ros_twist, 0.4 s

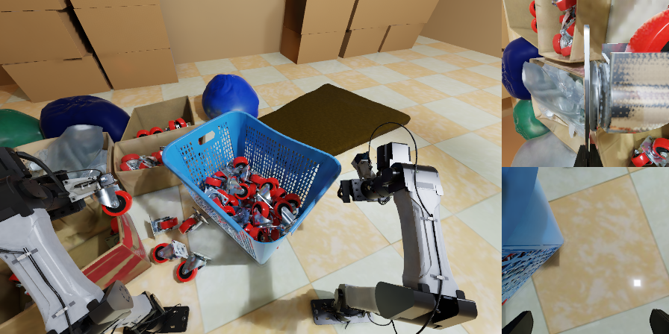R 279 -350 297, 46 2 -89, 1 -100 -2, 92. L 242 453 399, 66 22 -72, -65 -31 -69, 3. Camera -90 13 833, 68 -4 -73, -4 -100 1

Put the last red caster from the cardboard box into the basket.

right_twist: {linear: {x: 0.000, y: 0.000, z: 0.000}, angular: {x: 0.00, y: 0.00, z: 0.00}}
right_gripper: {position: 0.092}
left_twist: {linear: {x: 0.021, y: -0.111, z: 0.040}, angular: {x: -0.02, y: -0.16, z: -0.21}}
left_gripper: {position: 0.000}
